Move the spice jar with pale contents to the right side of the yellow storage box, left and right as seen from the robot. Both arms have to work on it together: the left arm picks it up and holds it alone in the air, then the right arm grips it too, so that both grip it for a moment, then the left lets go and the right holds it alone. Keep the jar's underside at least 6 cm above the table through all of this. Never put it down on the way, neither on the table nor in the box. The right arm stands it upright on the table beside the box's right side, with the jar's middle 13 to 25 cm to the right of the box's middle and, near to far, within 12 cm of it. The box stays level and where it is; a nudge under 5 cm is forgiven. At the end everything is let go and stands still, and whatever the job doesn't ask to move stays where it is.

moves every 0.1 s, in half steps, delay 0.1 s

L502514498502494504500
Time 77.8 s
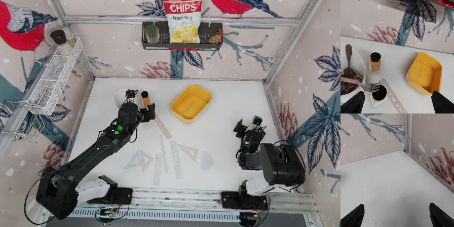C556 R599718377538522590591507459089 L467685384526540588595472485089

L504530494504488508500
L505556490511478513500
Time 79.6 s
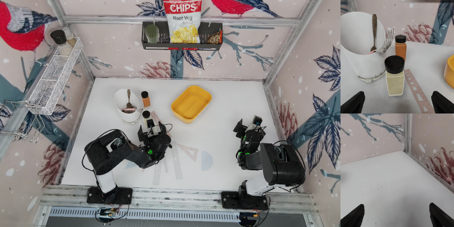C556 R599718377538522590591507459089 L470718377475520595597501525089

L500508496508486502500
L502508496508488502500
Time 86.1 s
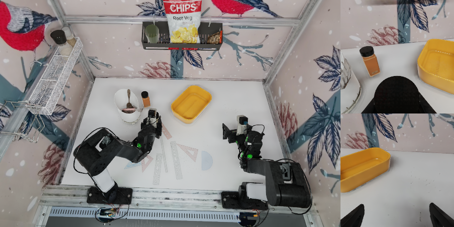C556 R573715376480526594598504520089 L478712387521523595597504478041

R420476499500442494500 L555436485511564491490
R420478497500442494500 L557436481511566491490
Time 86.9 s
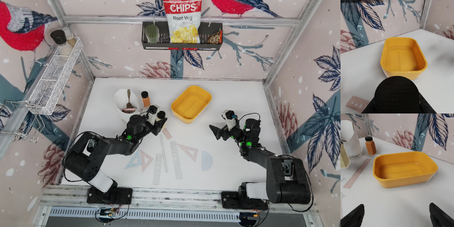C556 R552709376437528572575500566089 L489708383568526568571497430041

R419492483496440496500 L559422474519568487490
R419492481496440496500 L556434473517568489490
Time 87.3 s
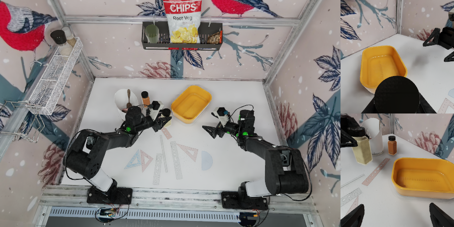C556 R541708376421531553555499583089 L496702382586522546548495412041

R426492476494444496500 L548450471513564491490
R436494474494450498500 L540452472513558491490
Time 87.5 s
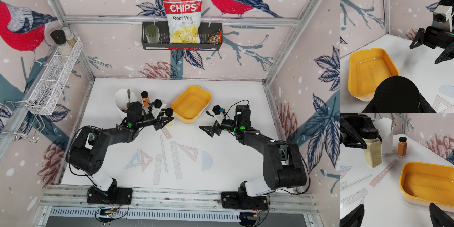C556 R535706376415532542544498590089 L500701380592521533535494407041

R448498473492458498500 L532456474513550491490
R458500472492464500500 L527462476513546491490
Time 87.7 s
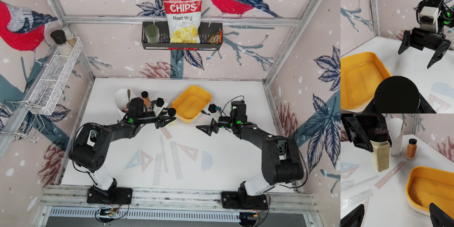C556 R531706376411533532534498594089 L503699379596520522523494403041

R463498476492468500500 L525464478512542493490
R467496478494472500500 L523466483512538493490
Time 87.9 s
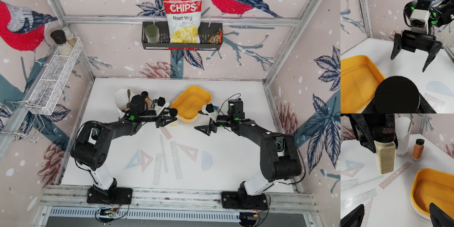C556 R528706375410534526527499596089 L505698378597519512514494401041

R471494482494474502500 L519466483512536493490
R479494483494480502500 L519468483511534491490
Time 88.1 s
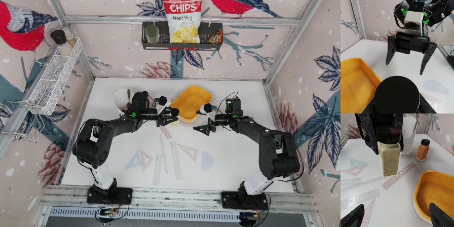C556 R526706375409535521522499598089 L506697377598519505507494400041

R485494485494486504500 L519470483510536491490
R489494485494490504500 L519470483510534491490
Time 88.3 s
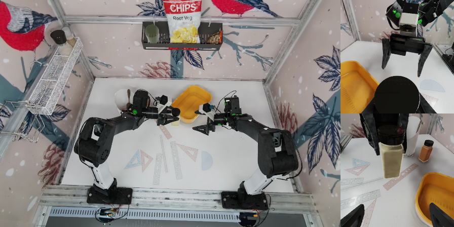C556 R525706375408536518519499598089 L507697377598519499500494400041

R489494487496490504500 L513472483510528493490
R489494487496492504500 L509474483510520493490
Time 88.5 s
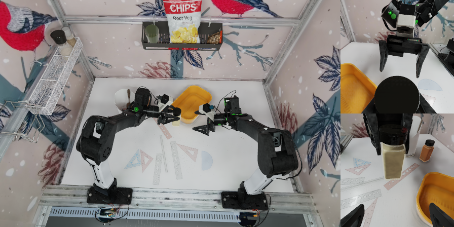C556 R525706374408536517518499598089 L508696377598519494495494400041

R489492487496492504500 L505478486508514494490
R491492490496494504500 L505478490508512492490
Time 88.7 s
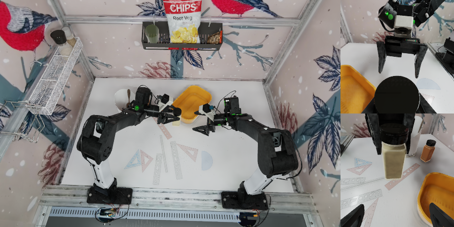C556 R525706374408535516517500599089 L508696376598519491492494400041

R494494496498496502500 L506474492510510491490
R496496498 L506474492510510491490
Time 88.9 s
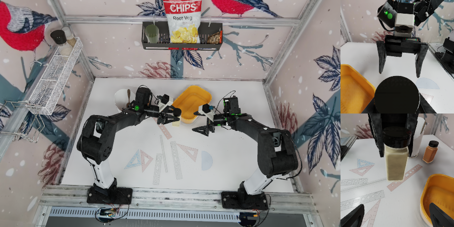C556 R524705373407535514516501599089 L508696376598519490491494401041

L506476496510508491490
L504478500510506493490
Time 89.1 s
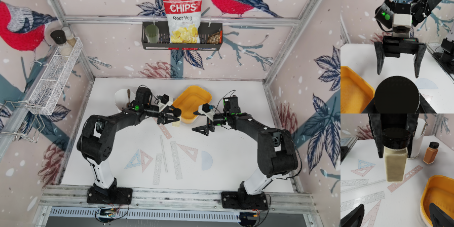C556 R524705373407534514515501599089 L508695375598518489490495401041

L502486500508504496490
L502492500
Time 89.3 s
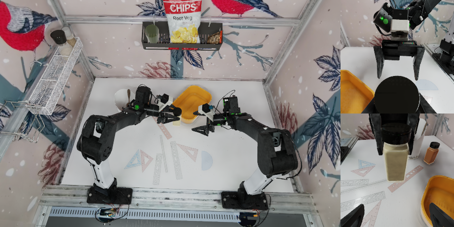C556 R524705373407534513515501599089 L509693375598516488488497401041

hold
hold
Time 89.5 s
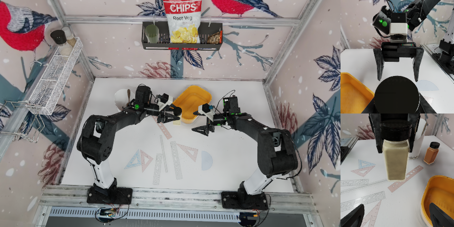C556 R524705373407534513515501599089 L509693375598516487487499401041

hold
R478500505
R456498507500502502500
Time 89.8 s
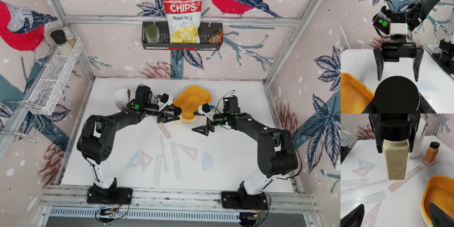C556 R523705372407534513515501599089 L509693375598515487487499401041

R435498512
R435498520502508500500
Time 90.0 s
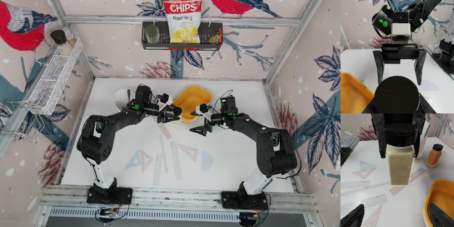C556 R519704372406533511512501599089 L509693375598515487487499401041

R445502523502512500500
R471500526502514500500
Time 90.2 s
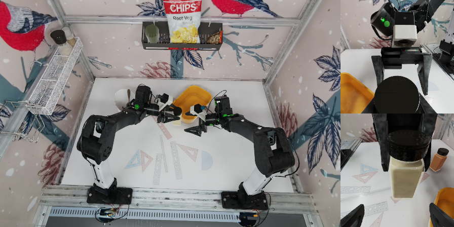C556 R513704371406533510511501599089 L509693375598516487487499401041

R477500525502514500500
R481502523500512498500
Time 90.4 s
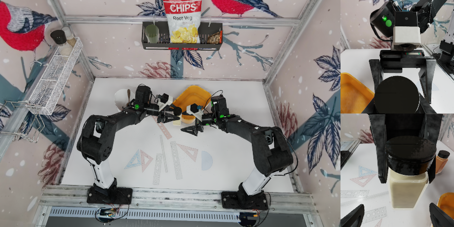C556 R510704372406532511512500599089 L509693375598516487487499401041

R475504520500510498500
R479502519500510498500
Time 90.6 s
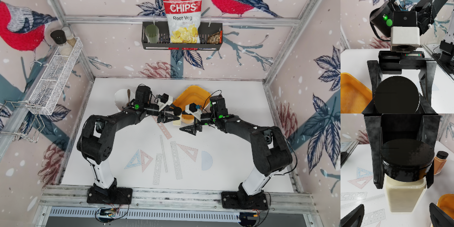C556 R508704373406533512513501599089 L509693375598516487487499401041

R483496523502510500500
R485490525504510500500
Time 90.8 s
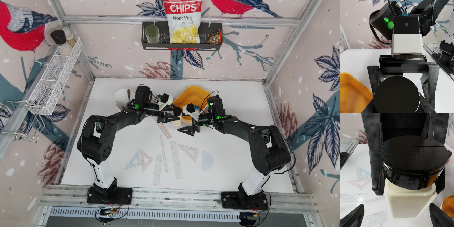C556 R506705372406533511513502599089 L509693375598516487487499401041

R483490523504508500500
R483490521504508500500
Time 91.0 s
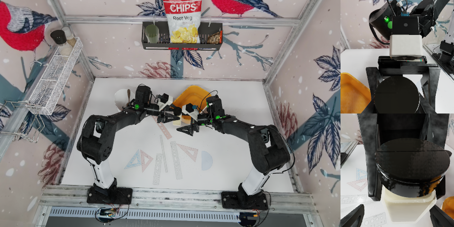C556 R505705373406533512513502599089 L509693375598516487487499401041

R483492521504508500500
R491494521504508500500
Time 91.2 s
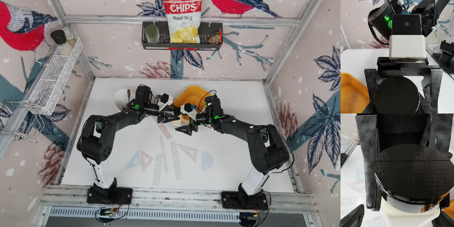C556 R504705373406533512513502599089 L509693375598516487487499401041

R495494520504508500500
R499494520504508500500
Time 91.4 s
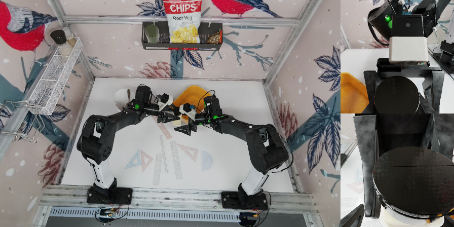C556 R503705373406533512513502599089 L509693375598516487487499401041

R499492520504508500500
R499492518504508500500
R499492518504508500500
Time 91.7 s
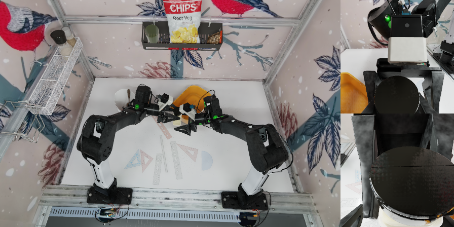C556 R503705374407533512514502599089 L509693375598516487487499401041

R501494514504506500500
R501496510
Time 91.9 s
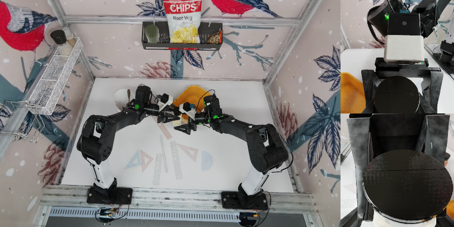C556 R503704375407533514516501599089 L509693375598516487487499401041

R500498506
hold
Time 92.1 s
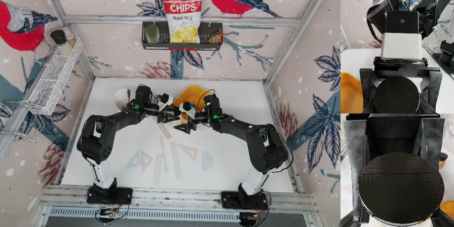C556 R503704375407533516517500599089 L509693375598516487487499401041

hold
hold
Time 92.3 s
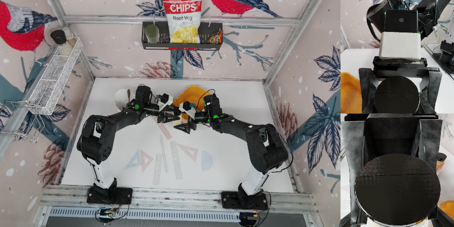C556 R503704376407533516517500599089 L509693375598516487487499401041

hold
R500500498500500500460
R500500498500500500460
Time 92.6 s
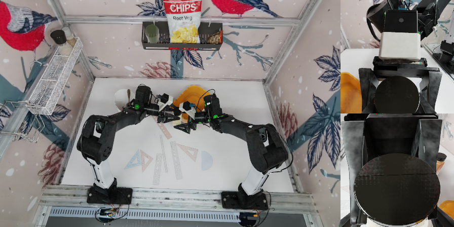C556 R503704376407533516517500599081 L509693375598516487487499401041

R500500498500500500460
R500500498500500500460
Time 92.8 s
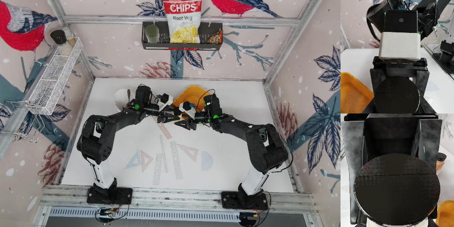C556 R503704376407533516517500599046 L509693375598516487487499401041

R500500498500500500460
R500500500500500500460
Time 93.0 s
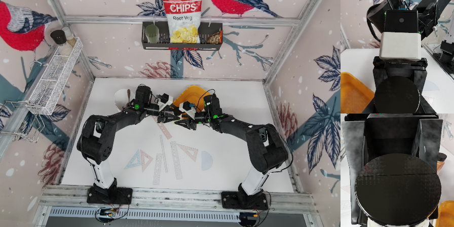C556 R503704376407533516517500599042 L509693375598516487487499401041

R500500500500500500460
R500500500500500500460
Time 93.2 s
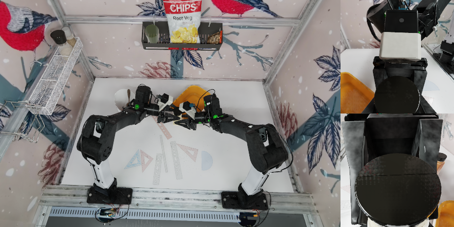C556 R503704376407533516517500599042 L509693375598516487487499401041

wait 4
L500502500498500500540
L500500500498500500540
L500500500498500500540
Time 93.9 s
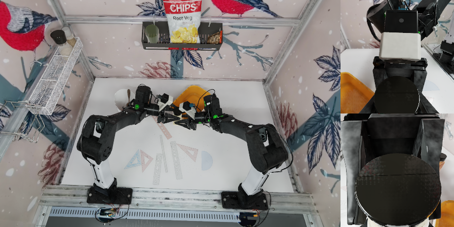C556 R503704376407533516517500598042 L509693375598516487487499401061

L500502500500500500512
R500496496 L500502500500500500507
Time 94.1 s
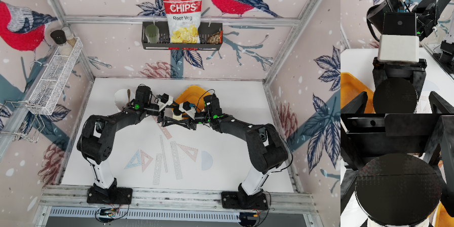C556 R503705376407534517518500598042 L509693375598516487487499401084

R500496496
R500496496
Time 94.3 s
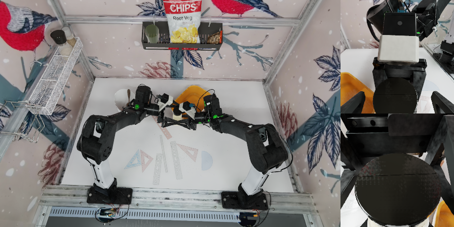C556 R503705376407534517518500598042 L509693375598516487487499401088

R500496496
R500496496
R500496498 L480494503500500508500
R500498496 L462486504501500516500
